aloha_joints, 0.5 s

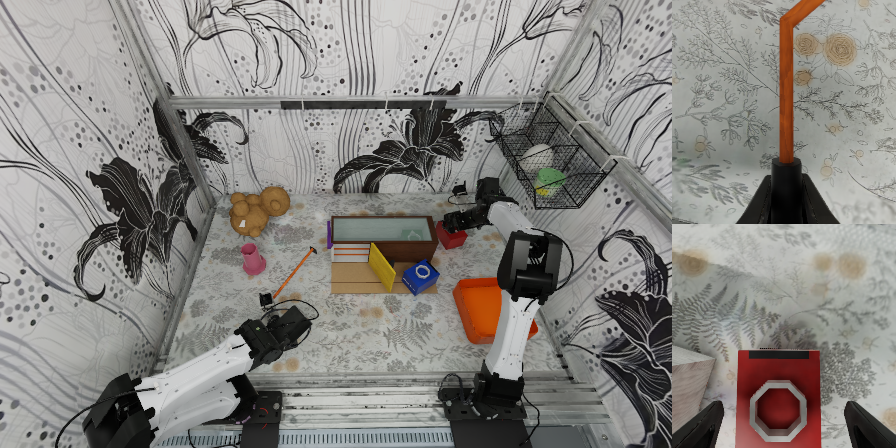R joints -10 127 104 -39 -12 -22, 535 -361 89, 49 13 -86, 26 -97 0, 88. L joints -50 53 27 -49 -23 -62, 162 224 65, 46 8 -88, 27 -96 5, 17. Camera -146 69 908, 64 -1 -77, -2 -100 0
[-0.866, 0.924, 0.471, -0.855, -0.395, -1.089, 0.19, -0.167, 2.213, 1.811, -0.688, -0.213, -0.380, 0.99]

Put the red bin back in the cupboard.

[-0.866, 0.923, 0.471, -0.855, -0.395, -1.089, 0.00, -0.157, 2.248, 1.703, -0.542, -0.210, -0.374, 1.00]
